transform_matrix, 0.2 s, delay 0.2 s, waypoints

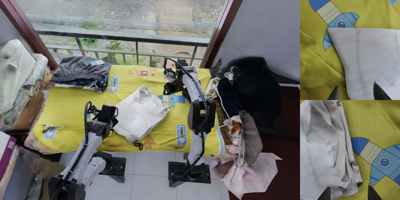R 431 -87 124, 11 38 -92, 53 -80 -27, 45. L 213 233 116, 50 17 -85, 68 -68 27, 44. Camera -142 -5 976, 51 2 -86, 7 -100 2
right matrix: 0.838 0.534 0.109 0.431 0.461 -0.801 0.381 -0.087 0.291 -0.270 -0.918 0.124; gripper: 0.045
left matrix: 0.532 0.685 0.498 0.213 0.717 -0.677 0.165 0.233 0.451 0.269 -0.851 0.116; gripper: 0.044

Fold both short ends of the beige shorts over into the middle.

right matrix: 0.764 0.643 0.053 0.455 0.553 -0.696 0.458 -0.055 0.331 -0.321 -0.887 0.090; gripper: 0.037
left matrix: 0.370 0.778 0.507 0.209 0.821 -0.530 0.213 0.233 0.434 0.338 -0.835 0.088; gripper: 0.037
